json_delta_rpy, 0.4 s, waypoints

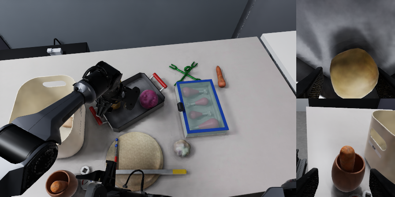R 135 126 135, 31 89 -34, 95 -29 11, 63. L 451 53 30, 27 7 -96, -86 48 -20, 63. Camera 60 -30 639, 53 -7 -85, -14 -99 0

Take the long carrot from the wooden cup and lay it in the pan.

{"right": {"position": {"x": 16.6, "y": 32.0, "z": -12.0}, "rotation": {"roll": -4.9, "pitch": -0.9, "yaw": 3.7}, "grip": 0.48}, "left": {"position": {"x": -2.0, "y": 0.3, "z": 34.0}, "rotation": {"roll": -1.0, "pitch": -1.2, "yaw": 0.0}, "grip": 0.62}}
